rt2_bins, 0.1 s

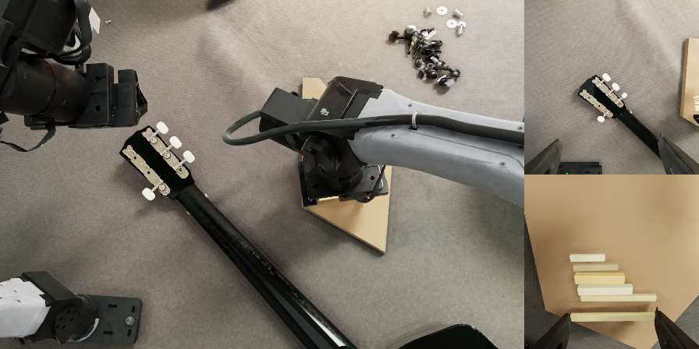R 208 -8 38, -2 -2 -100, 18 -98 2, 73. L 253 283 242, 33 -2 -94, 3 -100 3, 84. Camera 8 -6 706, 32 17 -93, 7 -98 -16

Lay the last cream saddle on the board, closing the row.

0 130 126 127 128 127 128 72 128 128 128 128 128 128 19
